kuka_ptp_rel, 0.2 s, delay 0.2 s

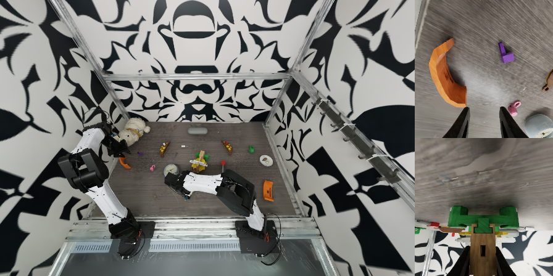R joints 66 117 81 -47 46 -100, 269 11 61, 68 -21 -70, 28 96 -1, 26. L joints 24 121 106 -73 10 -6, 384 441 99, 6 -16 -99, 50 -85 17, 34. Camera -54 -57 801, 63 -1 -78, -1 -100 1

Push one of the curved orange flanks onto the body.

R: GRIP(0.0)
L: PTP_REL {A1 0.45, A2 -0.51, A3 -2.10, A4 1.44, A5 -1.03, A6 -1.81}
L: GRIP(34.2)
